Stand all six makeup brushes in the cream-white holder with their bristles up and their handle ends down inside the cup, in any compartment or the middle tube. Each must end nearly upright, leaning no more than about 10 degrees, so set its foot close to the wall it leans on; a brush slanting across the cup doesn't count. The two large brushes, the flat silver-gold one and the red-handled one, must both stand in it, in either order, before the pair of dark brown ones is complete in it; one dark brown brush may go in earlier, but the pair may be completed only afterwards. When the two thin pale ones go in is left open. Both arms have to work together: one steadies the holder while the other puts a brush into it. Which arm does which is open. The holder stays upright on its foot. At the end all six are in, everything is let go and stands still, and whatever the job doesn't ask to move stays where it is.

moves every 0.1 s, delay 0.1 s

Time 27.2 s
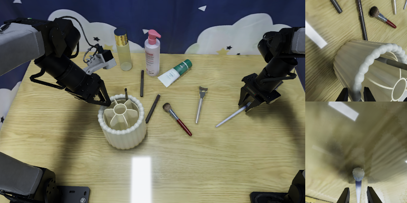C559 R575653338474595485556502417026 L470627327552584488569450448024

R499509500500500500500
R499508500499500500500
R499506503
R499505504
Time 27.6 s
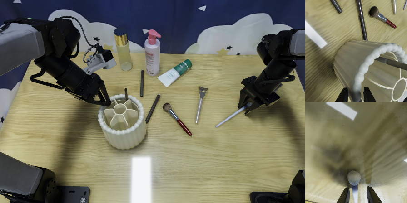C559 R575654336474595483556500417026 L470627327552584488569450448024

R499504504
R499503505
R499503505
R499503505
R499503505
R499503504
R499503504
R499503504
R499503504
R499503504
R499503504
R499503504502500500495
R499503504502499500495
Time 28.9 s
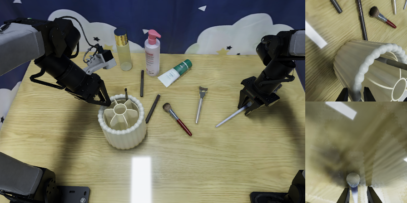C559 R575654336474595482555500417026 L470627327552584488569450448024

R499503504502499500492
R499503505502499500492
R499503505502499500492
R499503504502499500492
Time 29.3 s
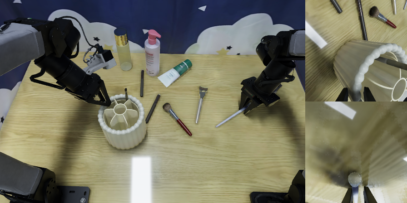C559 R575654336474595481555499417014 L470627327552584488569450448024

R499503505502499500494
R500503505502499500495
R500502506503499500495
R500503506503500500495
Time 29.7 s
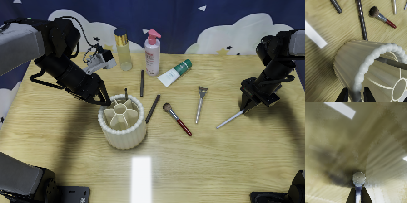C559 R575654336474595481555498417008 L470627327552584488569450448024

R499503506503499500495
R499503506503499500495
R501495506503499500506
R502487507
R504474508
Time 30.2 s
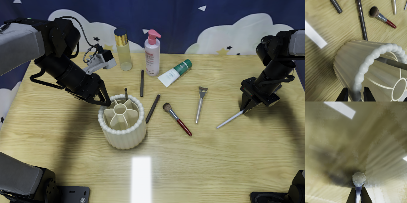C559 R575654336474595481555499417008 L470627327552584488569450448024

R506461510
R497451503507495501500
R488447491509489502500
R477444481513484503500
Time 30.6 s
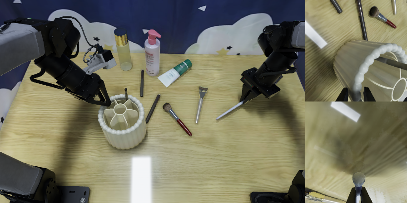C559 R574648342474596488556505418008 L470627327552584488569450448024

R469441479517481503500
R466444477517480504500
R467450476516480504500
R469454478516481503500
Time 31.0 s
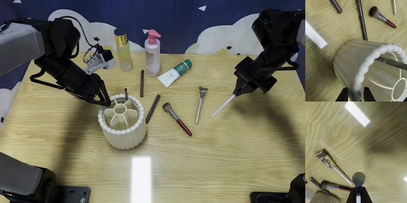C559 R562633339472596501570521432008 L470627327552584488569450448024

R470456479517481503500
R471455481519481503500
R473455484521482504500
R474456487522482504500
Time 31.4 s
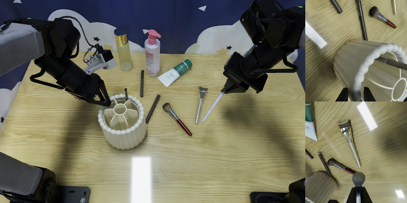C559 R550622334468594509581533452008 L470627327552584488569450448024

R474456491523482503500
R473457493524482503500
R473456495526482503500
R473452499528483505500
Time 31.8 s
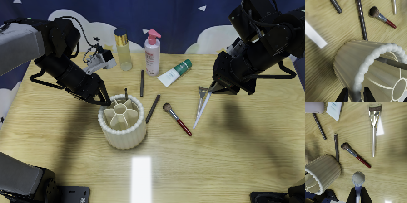C559 R538614328461591516587542474008 L470627327552584488569450448024

R473449501530483506500
R472449502530483506500
R471448503531483506500
R471448504532483507500
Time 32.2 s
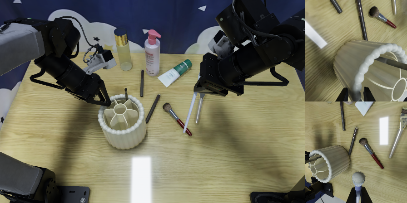C559 R525607324453585523588548503008 L470627327552584488569450448024

R471446505532484508500
R471445505533484509500
R470445504533484510500
R470445504533483510500
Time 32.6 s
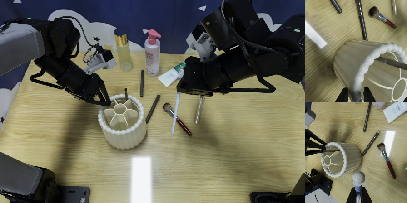C559 R516603321446579528584548526008 L470627327552584488569450448024

R470446504533483511500
R470448504533484511500
R469450503532484511500
R469454503532484510500
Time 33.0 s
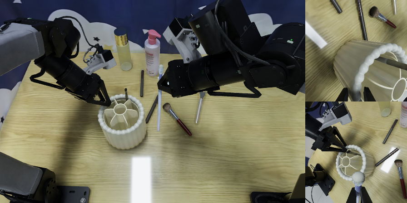C559 R503595318433567532571544555008 L470627327552584488569450448024

R469459503531483510500
R467462503530483509500
R466465502530483509500
R464464499529482509500
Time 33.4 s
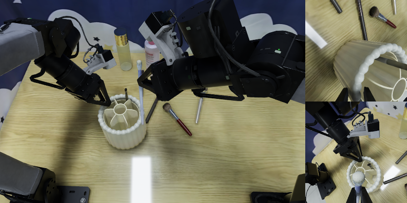C559 R492591316424557532557533575008 L470627327552584488569450448024

R463460497529482510500
R462458496529481511500
R463453496529481513500
R473450498525485513500
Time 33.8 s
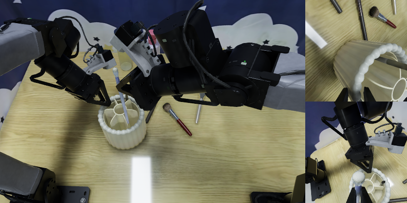C559 R483593314419552528543521588008 L470627327552584488569450448024

R477450499524486514500
R479453499523487514500
R480457499521488514500
R487464500517491512500
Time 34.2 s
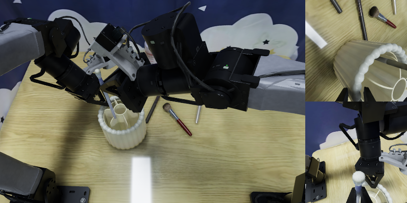C559 R476591313414545523530509595008 L470627327552584488569450448024

R493467501513494511500
R498470502511497510500
R500476502509498509500
R501482502508499508500
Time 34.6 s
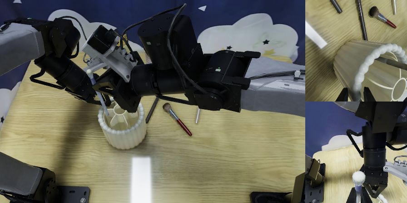C559 R473589312411539521524503597008 L470627327552584488569450448024

R502486502507499507500
R502485502506499507500
R501480502506499507500
R501478502506499507500
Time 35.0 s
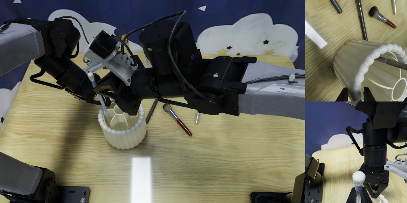C559 R473592312410539521524503597008 L470627327552584488569450448024

R501478502506499507500
R502478502506499507500
R502479502506499506500
R502480502506499506500
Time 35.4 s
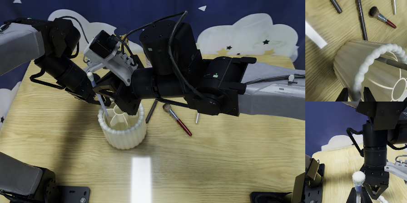C559 R472591312410538521523502597008 L470627327552584488569450448024

R503480502505500505500
R503483502504500504500
R504486502503500503500
R504487501502500503500
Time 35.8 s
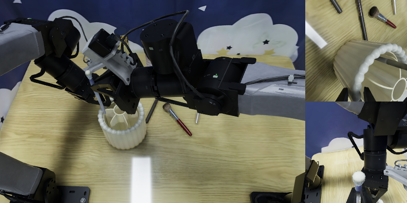C559 R472590312409535521522500597008 L470627327552584488569450448024

R504489501502500503500
R503492500
R502498501
R501502502
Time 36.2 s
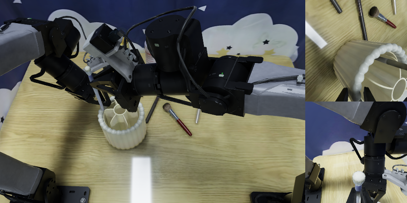C559 R472586312408532521522498598008 L470627327552584488569450448024

R500504502
R500503501
R500503500
R500503500
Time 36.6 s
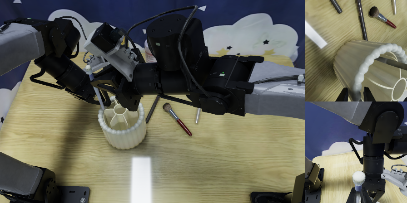C559 R473586312408532521522498598008 L470627327552584488569450448024

R499503500
R499502500
R499502500
R499502500
hold
R500505502
R500508503500500498500
R500508503
R499507503
R499512502
R499517501
R498527501
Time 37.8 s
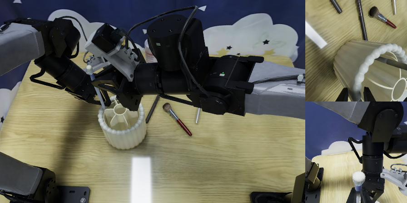C559 R473588312408533522522498598008 L470627327552584488569450448024

R498533502
R497539500501500500500
R496544497503500501500
R495536497504500502500
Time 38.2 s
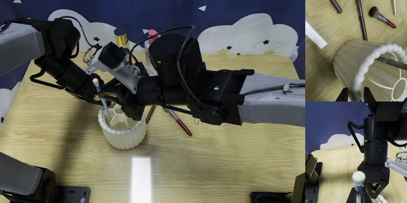C559 R475600312409535521522498598008 L470627327552584488569450448024

R495530499504501503500
R493521499505501504500
R493519498505501504500
R493519497505501503500
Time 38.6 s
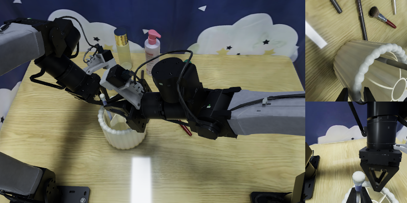C559 R475609310408533521521497598008 L470627327552584488569450448024

R494516498504501502500
R495513500503502501500
R496511502503502501500
R496513502
